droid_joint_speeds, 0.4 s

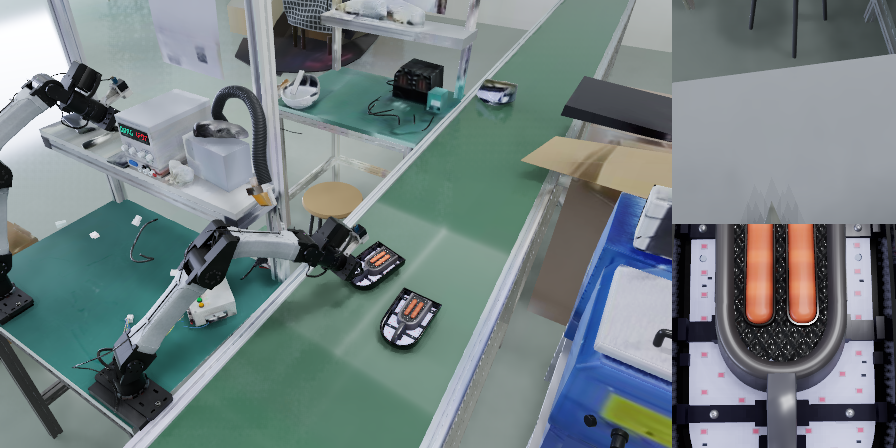R joints -24 139 112 -18 -5 -6, 589 -529 72, 69 -20 -70, -29 -96 0, 47. L joints -10 110 137 -72 -1 -1, 468 202 364, 70 -11 -71, -15 -99 0, 11. Camera -316 -1040 1018, 67 43 -60, 54 -84 1

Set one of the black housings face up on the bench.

[0.01, 0.31, 0.32, -0.03, -0.01, -0.01, 0.49, 0.00, -0.01, 0.09, -0.02, -0.01, 0.00, 0.49]
